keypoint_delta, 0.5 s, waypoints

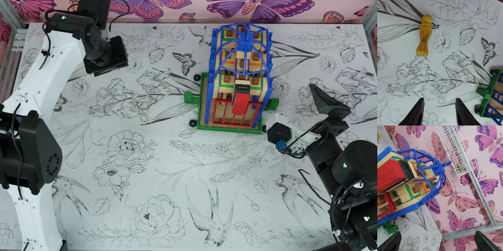R 214 583 299, -28 13 95, 45 -86 25, 91. L -190 724 490, 14 94 31, 95 -21 22, 42. Camera 866, 0 92 40, 100 0 0

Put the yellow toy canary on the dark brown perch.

R478580503462477489368436425 L489523527459504519462479537
